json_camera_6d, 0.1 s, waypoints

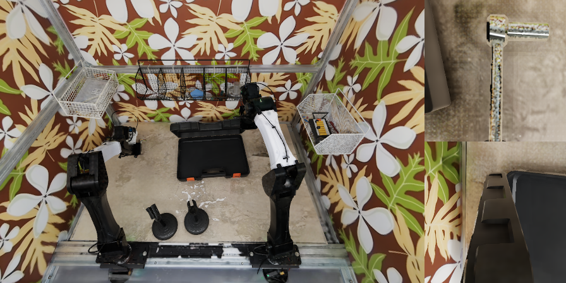R 150 -91 849, 0 11 99, 7 99 -11, 36. L -425 50 1045, 1 13 99, 100 -3 -1, 17. Camera 889, -2 -62 -79
{"right": {"position": [0.150, -0.091, 0.849], "rotation": [0.998, -0.069, 0.011, 0.070, 0.992, -0.106], "gripper": 0.036}, "left": {"position": [-0.425, 0.050, 1.045], "rotation": [-0.027, -0.991, 0.134, 1.000, -0.028, -0.007], "gripper": 0.017}}

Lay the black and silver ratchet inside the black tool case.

{"right": {"position": [0.150, -0.091, 0.849], "rotation": [0.998, -0.069, 0.011, 0.069, 0.992, -0.106], "gripper": 0.000}, "left": {"position": [-0.425, 0.026, 1.030], "rotation": [-0.019, -0.998, 0.064, 1.000, -0.020, -0.008], "gripper": 0.000}}
